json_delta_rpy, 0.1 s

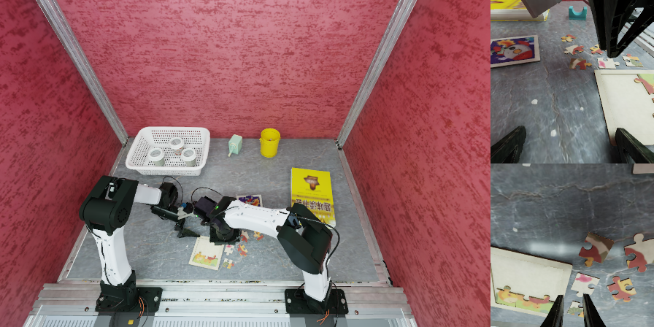R 181 2 47, 2 5 -100, 5 -100 -4, 18. L 258 104 15, -19 -90 -40, -98 21 1, 93. Camera -118 -66 866, 63 0 -78, 1 -100 1

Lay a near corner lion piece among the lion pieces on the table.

{"right": {"position": {"x": -3.6, "y": 6.2, "z": -0.1}, "rotation": {"roll": 0.0, "pitch": 0.0, "yaw": -1.8}, "grip": 0.19}, "left": {"grip": 1.00}}
